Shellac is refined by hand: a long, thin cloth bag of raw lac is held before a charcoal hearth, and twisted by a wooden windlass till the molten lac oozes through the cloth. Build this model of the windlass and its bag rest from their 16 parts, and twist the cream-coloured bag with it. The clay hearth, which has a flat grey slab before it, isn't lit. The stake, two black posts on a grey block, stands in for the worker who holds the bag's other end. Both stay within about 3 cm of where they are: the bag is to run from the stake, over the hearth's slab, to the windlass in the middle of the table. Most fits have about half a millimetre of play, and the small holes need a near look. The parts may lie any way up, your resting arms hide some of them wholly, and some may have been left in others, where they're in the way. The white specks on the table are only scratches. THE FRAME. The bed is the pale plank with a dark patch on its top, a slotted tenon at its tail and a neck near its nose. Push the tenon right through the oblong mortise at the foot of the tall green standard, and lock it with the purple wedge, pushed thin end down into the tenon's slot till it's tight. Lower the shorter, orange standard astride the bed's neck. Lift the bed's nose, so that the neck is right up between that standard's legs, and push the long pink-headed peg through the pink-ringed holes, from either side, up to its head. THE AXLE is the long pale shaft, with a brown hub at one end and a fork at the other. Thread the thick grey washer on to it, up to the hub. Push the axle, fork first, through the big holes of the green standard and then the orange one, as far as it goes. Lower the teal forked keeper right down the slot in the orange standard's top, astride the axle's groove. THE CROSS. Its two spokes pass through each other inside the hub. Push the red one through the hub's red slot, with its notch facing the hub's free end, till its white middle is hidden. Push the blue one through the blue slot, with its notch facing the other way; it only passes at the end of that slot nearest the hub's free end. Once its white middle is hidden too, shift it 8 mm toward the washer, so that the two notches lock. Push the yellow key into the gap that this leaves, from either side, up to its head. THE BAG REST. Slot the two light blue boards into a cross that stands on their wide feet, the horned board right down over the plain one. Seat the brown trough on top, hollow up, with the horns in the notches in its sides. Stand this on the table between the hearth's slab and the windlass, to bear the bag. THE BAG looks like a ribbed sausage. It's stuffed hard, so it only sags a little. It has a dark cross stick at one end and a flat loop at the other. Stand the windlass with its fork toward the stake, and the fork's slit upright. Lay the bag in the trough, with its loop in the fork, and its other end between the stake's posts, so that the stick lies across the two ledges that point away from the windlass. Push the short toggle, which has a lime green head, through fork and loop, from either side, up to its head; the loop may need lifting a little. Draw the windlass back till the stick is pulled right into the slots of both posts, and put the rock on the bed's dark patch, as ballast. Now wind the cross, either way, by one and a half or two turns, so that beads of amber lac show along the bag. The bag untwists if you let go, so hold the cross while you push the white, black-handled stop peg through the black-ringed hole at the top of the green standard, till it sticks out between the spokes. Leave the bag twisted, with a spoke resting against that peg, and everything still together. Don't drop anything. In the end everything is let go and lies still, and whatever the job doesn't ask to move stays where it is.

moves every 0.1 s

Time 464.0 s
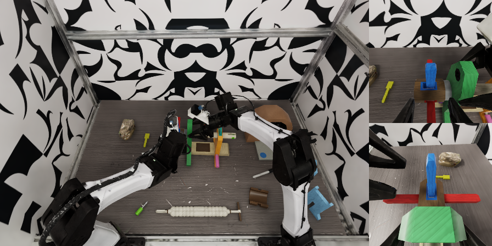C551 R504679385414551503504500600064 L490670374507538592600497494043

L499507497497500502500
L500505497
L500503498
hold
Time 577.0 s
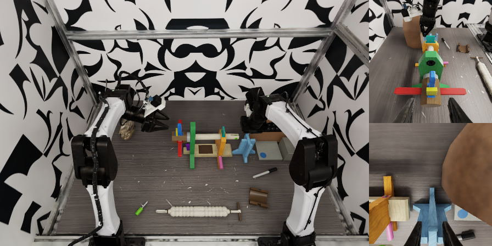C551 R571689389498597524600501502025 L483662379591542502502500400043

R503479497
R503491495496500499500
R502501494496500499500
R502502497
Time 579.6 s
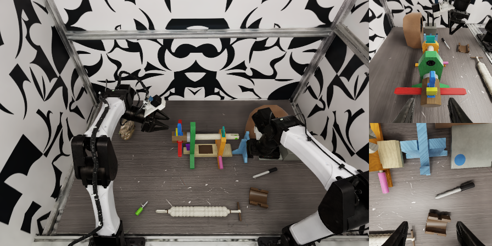C551 R573686353501598517600500494064 L483662379591542502502500400043

R502516469506508501511
R503517468505508500506
R503518468505509500512
R504519467505509500512
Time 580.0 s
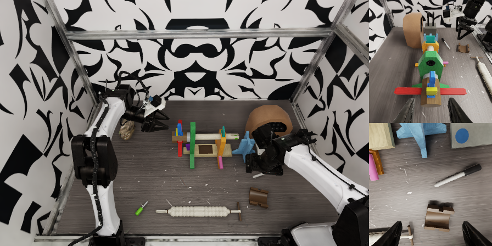C551 R574692341502598519600499490080 L483662379591542502502500400043

R504519467505509500506
R505519467505509500507
R504520467505509500506
R505520468504509500500
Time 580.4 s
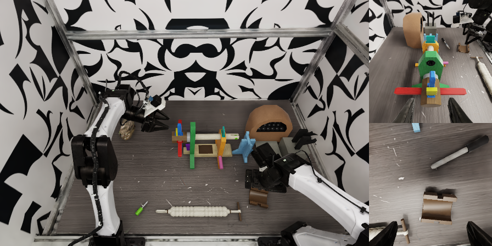C551 R574699329503598520599499486089 L483662379591542502502500400043

R505514478504508500500
R505512483503508500500
R505511485503508500500
R505512484503507500500
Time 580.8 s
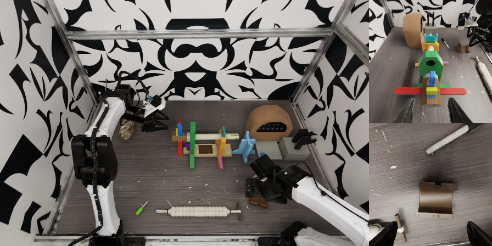C551 R574702322504598521598500482089 L483662379591542502502500400043

R505510485503506500500
R505509488503506499500
R505508490502505499500
R506508491501505499500
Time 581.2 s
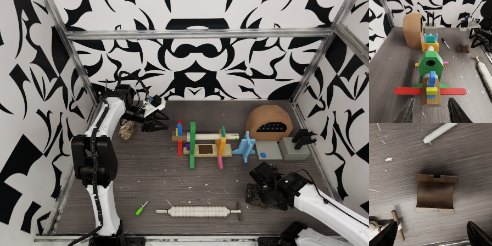C551 R574704319504597522598501480089 L483662379591542502502500400043

R506507491501505499500
R506508490502505499500
R506508490501504498500
R507507492501504498500
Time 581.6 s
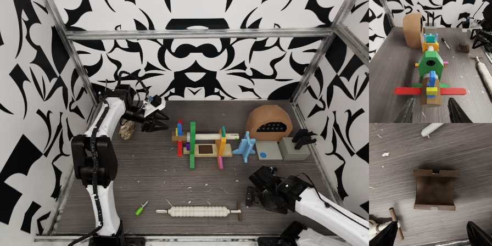C551 R574706316504597522598501479089 L483662379591542502502500400043

R507505496501504498500
R507504497501503498500
R507504497501503498500
R507504497501503498500
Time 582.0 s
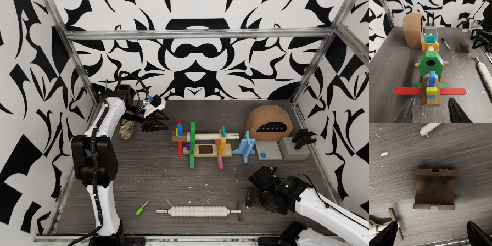C551 R574706316504597522597501478089 L483662379591542502502500400043

R507504497501503498500
R506503498
R503501499
hold
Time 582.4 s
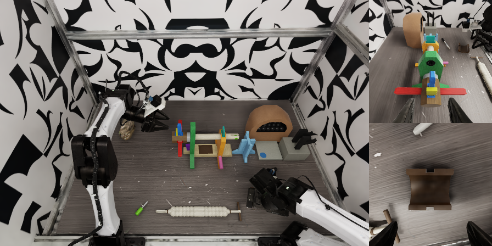C551 R576707315506597523597500475089 L483662379591542502502500400043

hold
hold
hold
R500506501
R500512503
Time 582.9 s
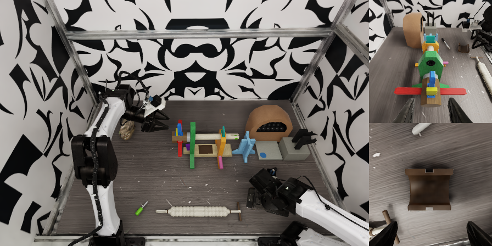C551 R576708315507597523597499475089 L483662379591542502502500400043

R500519505
R498520508
R496518510
R495514511503499502500
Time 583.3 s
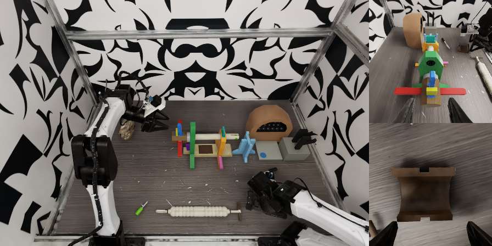C551 R577714315508597521597497474089 L483662379591542502502500400043

R494510510503499502500
R495508510503499502500
R497508509502499502500
R498509508
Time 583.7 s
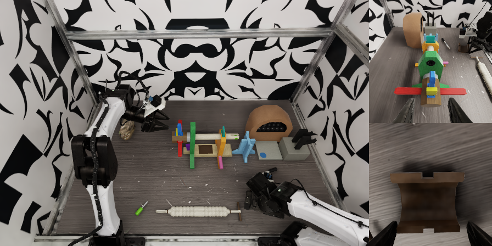C551 R576717316507597522597499474089 L483662379591542502502500400043

R498509507
R497508507
R497504506
R497502505
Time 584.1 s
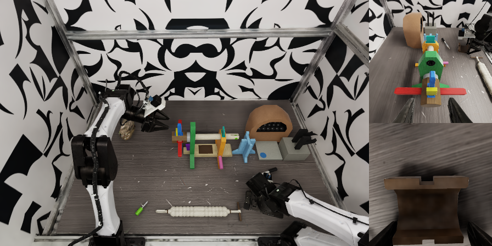C551 R576719317507597523597499474089 L483662379591542502502500400043

R497501504
R498501503
R498501502
R498501502
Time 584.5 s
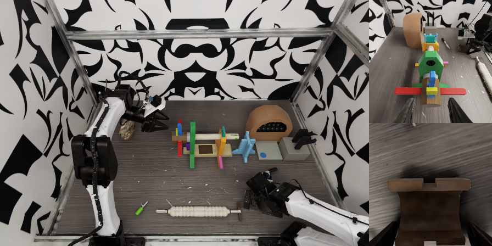C551 R576719318507597523597499474089 L483662379591542502502500400043

R498501501
hold
hold
R499501500500499500469
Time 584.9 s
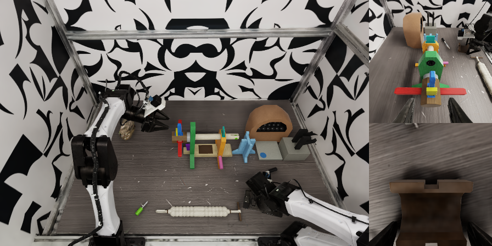C551 R576719318506597524597500475082 L483662379591542502502500400043

R499500499500500500469
R500500499500500500483
R500500499499500500487
R501500499499500500487
R500500499499500500487
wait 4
R500493499
R500485499
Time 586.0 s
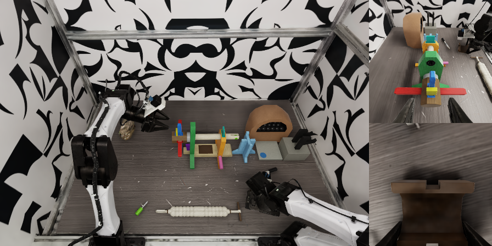C551 R576719318506597523597500475072 L483662379591542502502500400043

R499469506
R498453514502499501490
R496446532504496501490
R497448542503493500490
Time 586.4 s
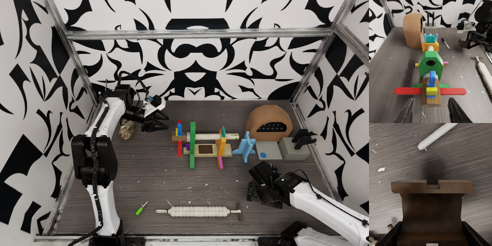C551 R575707324505597523597501475072 L483662379591542502502500400043

R499454547501491498490
R498456549501488498490
R496455550502487498490
R495454550502487499490
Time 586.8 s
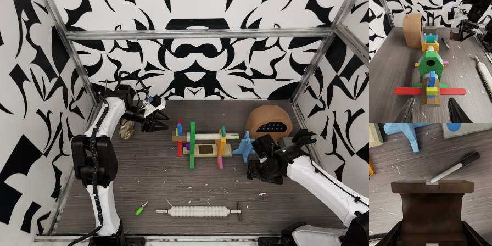C551 R575693340504597523598500482072 L483662379591542502502500400043

R495454550502488499490
R496454550502488499490
R497463546502489499490
R497471543501489499490
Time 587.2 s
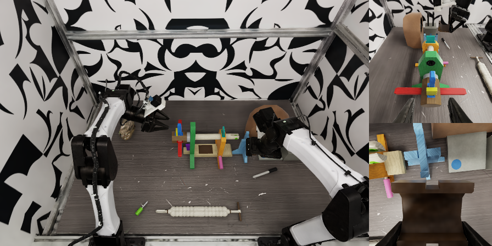C551 R573681357502597525600501491072 L483662379591542502502500400043

R497480536501491498490
R497491534501492499490
R497499530502493499490
R498504528502494500490
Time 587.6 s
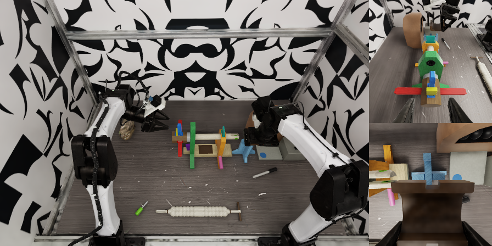C551 R573681367501598522600499498072 L483662379591542502502500400043

R497503526504495500490
R497498525506496501490
R496497521507497501490
R497497518507498501490
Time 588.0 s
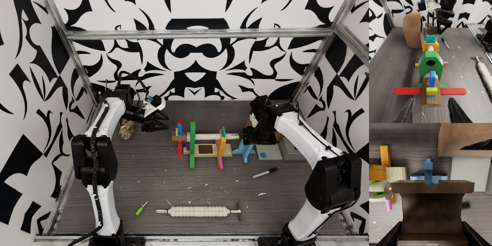C551 R573684370501598521600498501072 L483662379591542502502500400043

R497499515506498501490
R498502513505499501490
R498505511504499501490
R499508509504500500490
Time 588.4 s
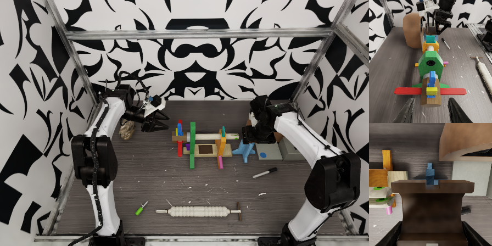C551 R573685372500597523600499502072 L483662379591542502502500400043

R498507508503500500490
R498504508503500500490
R498500509504500500490
R498499508504500500490
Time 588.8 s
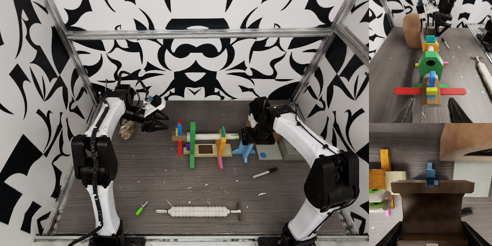C551 R573687372500597523600499503072 L483662379591542502502500400043

R498498507504500500490
R499498506503500500490
R498499506503500501490
R499499505
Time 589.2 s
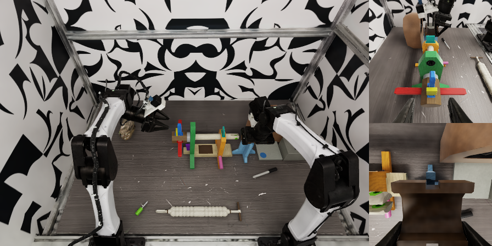C551 R572687373500597524600499503072 L483662379591542502502500400043

R499499504
R499499502
R500498501
hold
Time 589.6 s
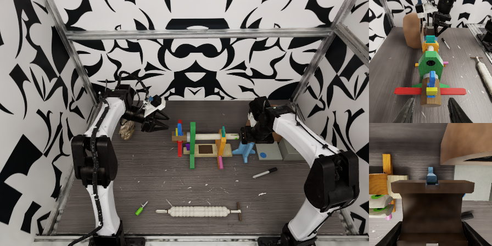C551 R572687374500597525600500503072 L483662379591542502502500400043

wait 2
R500500500
R500502500
R500504501
R500506501
R500505501
R500503501
